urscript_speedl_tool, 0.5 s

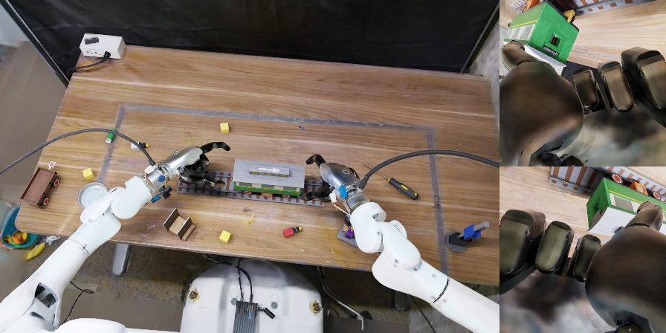R 156 981 428, -64 73 24, -28 6 -96, 84, tips 25 -111 247, 25 -216 247, 32 -137 144, 51 -142 133, 63 -144 118. L -79 1019 486, 83 55 -8, 10 0 100, 94, tips -54 115 236, -58 226 234, -17 148 143, 1 156 132, 19 161 122. Camera 1135, 0 90 44, 100 0 0

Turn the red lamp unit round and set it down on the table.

speedl(in_tool([-0.009, 0.190, 0.063, -0.24, 0.99, -0.48]), a=5) # right
rq_move(111) # right
set_thumb([0.012, -0.031, -0.001]) # right
set_index([0.015, 0.044, 0.001]) # right
set_middle([0.000, 0.000, 0.000]) # right
set_ring([0.000, 0.000, 0.000]) # right
set_little([0.000, 0.000, 0.000]) # right
speedl(in_tool([0.023, -0.006, 0.015, 0.01, 0.01, -0.01]), a=5) # left
rq_move(0) # left
set_thumb([0.000, 0.000, 0.000]) # left
set_index([0.000, 0.000, 0.000]) # left
set_middle([0.000, 0.000, 0.000]) # left
set_ring([0.000, 0.000, 0.000]) # left
set_little([0.000, 0.000, 0.000]) # left
